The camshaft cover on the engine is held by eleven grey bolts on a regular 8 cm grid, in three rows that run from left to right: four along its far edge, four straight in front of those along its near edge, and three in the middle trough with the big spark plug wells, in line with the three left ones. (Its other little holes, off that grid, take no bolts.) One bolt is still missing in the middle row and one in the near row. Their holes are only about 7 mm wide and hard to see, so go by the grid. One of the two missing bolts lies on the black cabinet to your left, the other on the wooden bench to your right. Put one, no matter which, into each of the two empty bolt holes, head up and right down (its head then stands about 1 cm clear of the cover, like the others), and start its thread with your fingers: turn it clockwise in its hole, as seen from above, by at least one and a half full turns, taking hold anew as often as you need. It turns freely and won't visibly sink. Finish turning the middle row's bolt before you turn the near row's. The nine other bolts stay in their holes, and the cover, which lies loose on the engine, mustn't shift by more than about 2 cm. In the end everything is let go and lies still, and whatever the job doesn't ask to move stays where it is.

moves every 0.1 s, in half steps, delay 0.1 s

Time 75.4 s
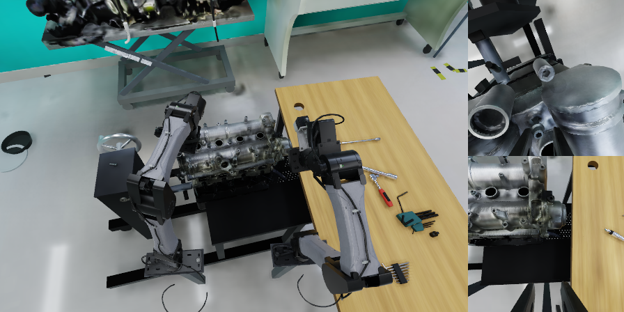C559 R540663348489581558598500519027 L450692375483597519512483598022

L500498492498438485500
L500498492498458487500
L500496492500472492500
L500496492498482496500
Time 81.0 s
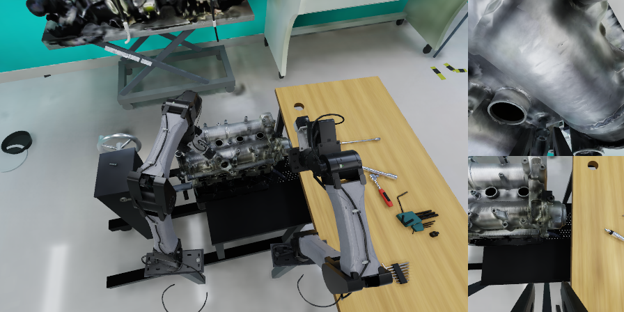C559 R540663348489581558598500519027 L448692374486598514453506412022

L503500500523348478500
L503500500524340476500
L503500500524336476500
L501500499524334476500
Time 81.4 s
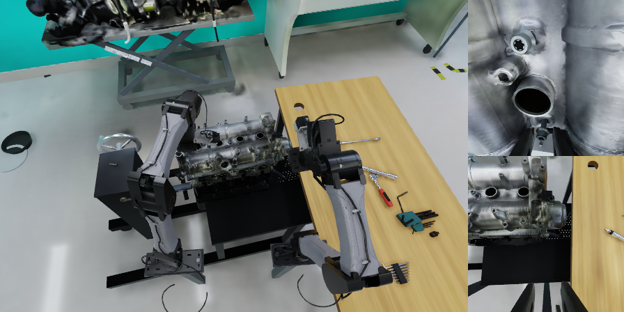C559 R540663348489581558598500519027 L448692374485598514519516403022

L501500499524332476500
L501500499524332476500
L501500499524332476500
L501500499524332476500
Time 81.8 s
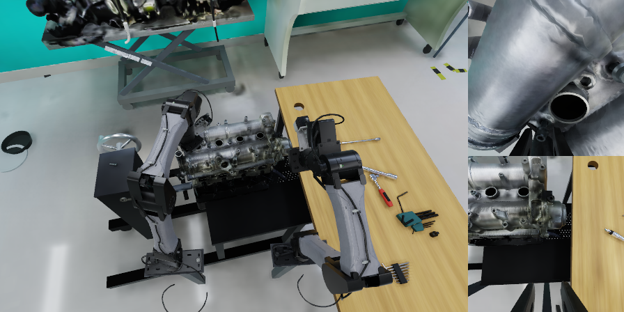C559 R540663348489581558598500519027 L449692374485598514582520446022

L501500499524332476500
L501500499524332476500
L501500499524332476500
L501500499524332473500
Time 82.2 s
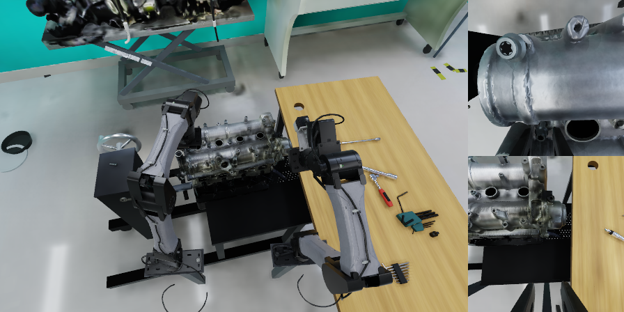C559 R540663348489581558598500519027 L449692374486598513597512520022

L501500499524332473500
L503500497524332473500
L503498497526332475500
L503498497526332475500
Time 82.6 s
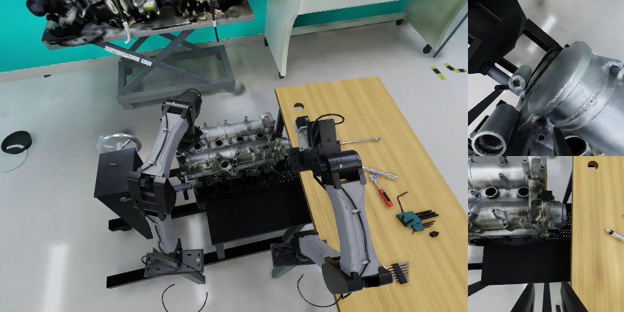C559 R540663348489581558598500519027 L449692374486598513556497582022

L501498499526332475500
L501496499519376482500
L501496499514420488500
L501496499507456493500
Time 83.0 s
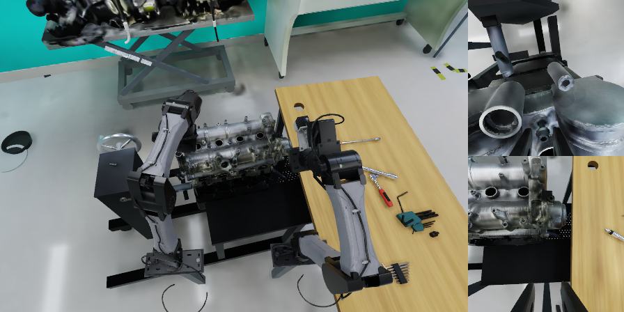C559 R540663348489581558598500519027 L449693374486598513492486599022

L503496500505474494500
L503496500504484496500
L503496500503488497500
L501496499503492497500
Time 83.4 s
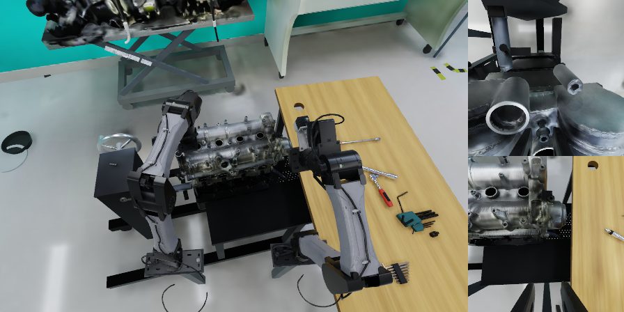C559 R540663348489581558598500519027 L449693374486598513479484597022

L501496499
L501496499
L500496500
L500496500
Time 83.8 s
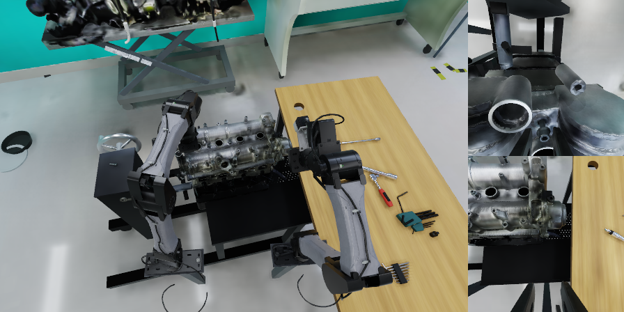C559 R540663348489581558598500519027 L449693374487598513476484596022

L500496500
L500496500
L500496500
L500496500
L500496500
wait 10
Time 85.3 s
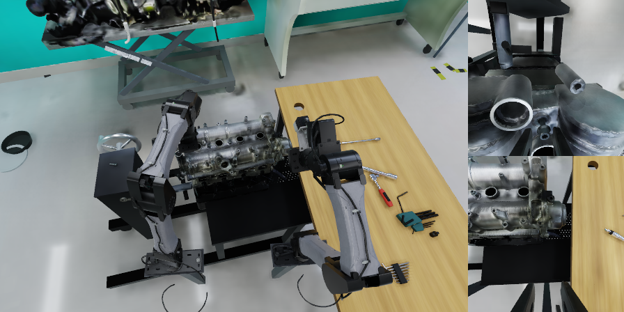C559 R540663348489581558598500519027 L449692374487598513476484596022

hold
L500500500500500500486
L500500500500500500486
L500500500500500500493
hold
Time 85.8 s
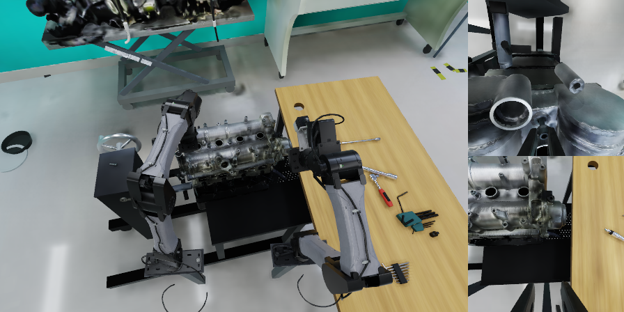C559 R540663348489581558598500519027 L449692374487598514476484596012

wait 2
L500502500497516503505
L500504500495532506500
L500504500489574512500
L500504500484608518500
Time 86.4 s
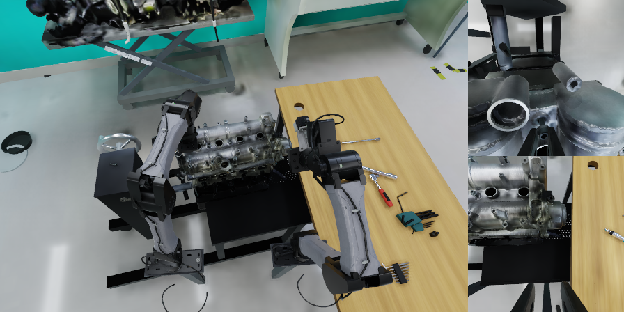C559 R540663348489581558598500519027 L449692374487598514485485598011

L500504500481634521500
L497504500478648524500
L497504500478654524500
L496504502477658525500
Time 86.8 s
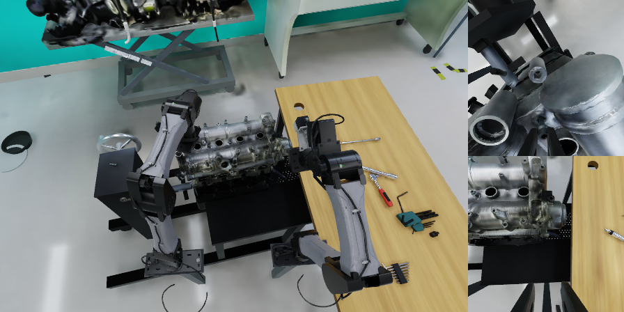C559 R540663348489581558598500519027 L450692374488598513545493589011

L496504502477660525500
L496504502477660525500
L497504503477662525500
L497504503477662525500
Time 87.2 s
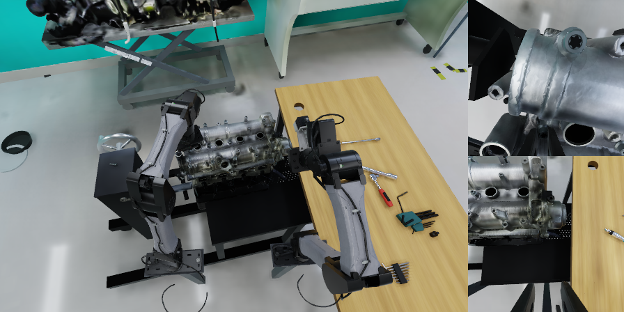C559 R540663348489581558598500519027 L450692374488598513593507535011

L497504503477664525500
L499506504476662527500
L499506504476662527500
L499506504477662525500
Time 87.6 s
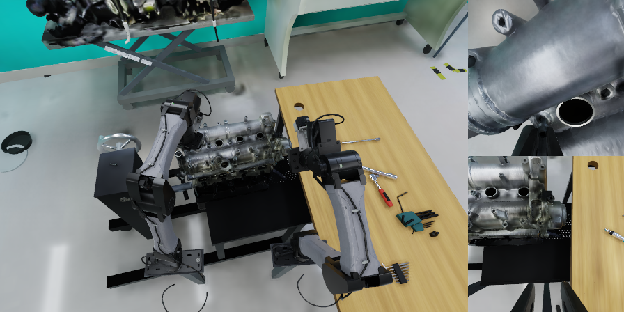C559 R540663348489581558598500519027 L449692373487598514589518459009

L500506506477662525500
L500508506476662527500
L500508506476662527500
L502508504476662527500
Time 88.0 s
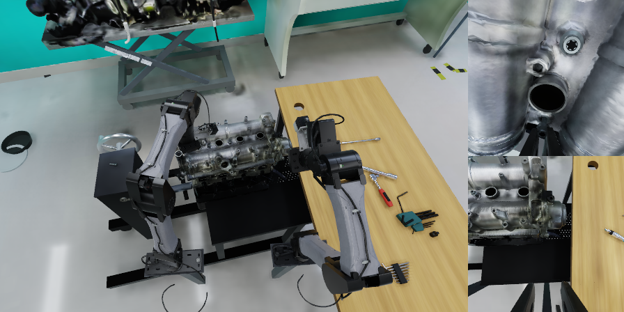C559 R540663348489581558598500519027 L449692373487598514533518407009

L502508504476662527500
L500508503476662527500
L501508501480618519514
L501508501486574512513
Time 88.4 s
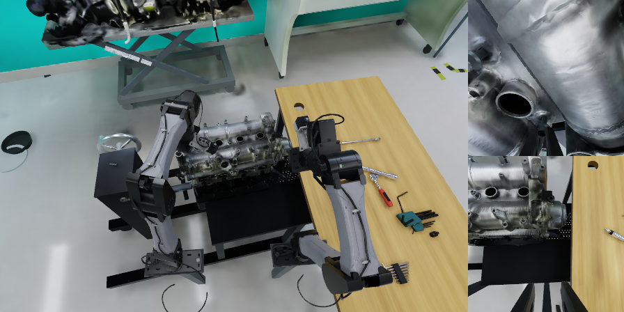C559 R540663348489581558598500519027 L448691374487598515459509409012

L501508501490538508508
L501508501493520505500
L501508501494510503500
L501508501496506502500
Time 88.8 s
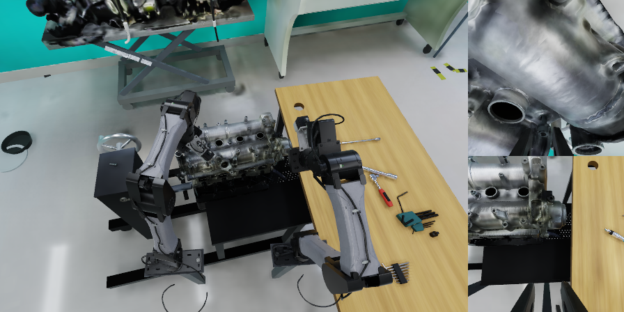C559 R540663348489581558598500519027 L448691374487598515440504420022

L501506501500486500500
L503506500501468499500
L501504501508424491500
L501506501513388485500
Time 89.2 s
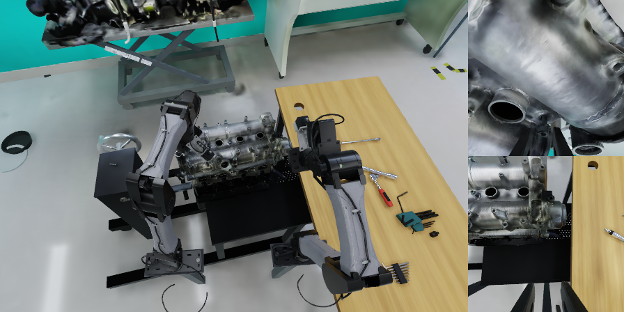C559 R540663348489581558598500519027 L448691374487598515444505418022

L500506500518360481500
L500504500519346479500
L500506500520340478500
L499504501520336478500
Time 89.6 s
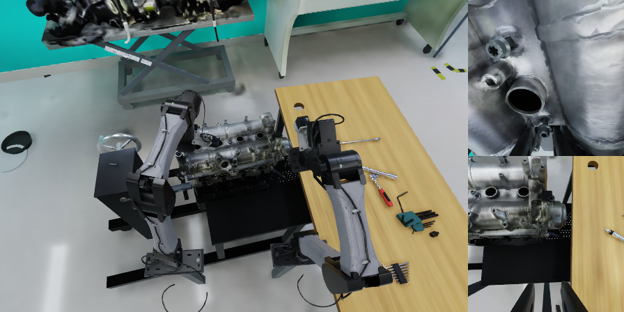C559 R540663348489581558598500519027 L449691374487598515500515401022

L499504501520334478500
L499506501522332476500
L500504503522332476500
L499504504522332476500
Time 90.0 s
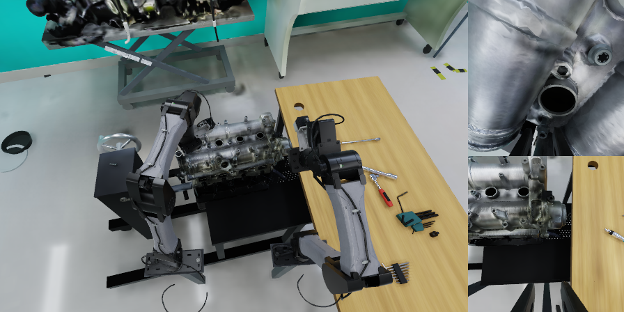C559 R540663348489581558598500519027 L449692373486598514569520431022

L499504504522332476500
L499504504522332476500
L499504504523330478500
L499504504523330478500
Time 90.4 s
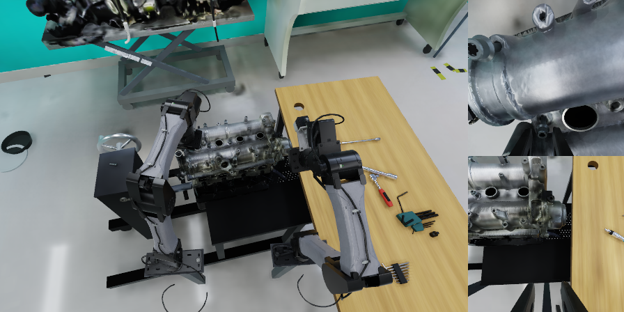C559 R540663348489581558598500519027 L449692373486598514599514500022

L500504506523330475500
L500504506523332475500
L502504504523332475500
L502504504523332475500
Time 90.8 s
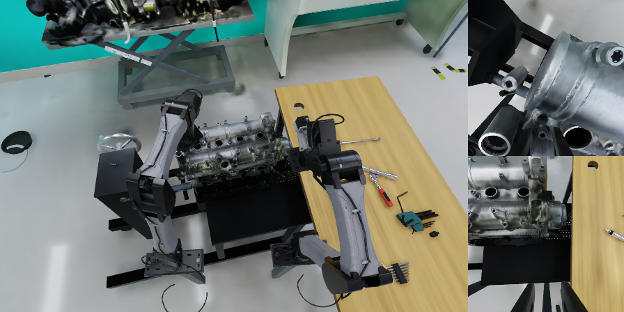C559 R540663348489581558598500519027 L449692374487598514571500570022

L502504504523332475500
L500504503523332475500
L500504503516376482500
L502506504511418488500
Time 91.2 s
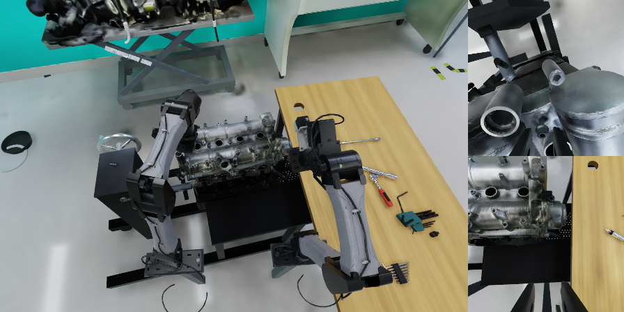C559 R540663348489581558598500519027 L449691374487598514504487599022

L502504504505454494500
L502504504503472497500
L502504504501482499500
L502504504501488499500
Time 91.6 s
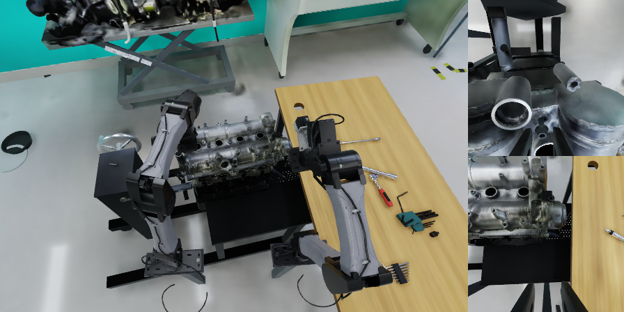C559 R540663348489581558598500519027 L449691374487598514481484597022

L502504504500492500500
L502504504
hold
hold
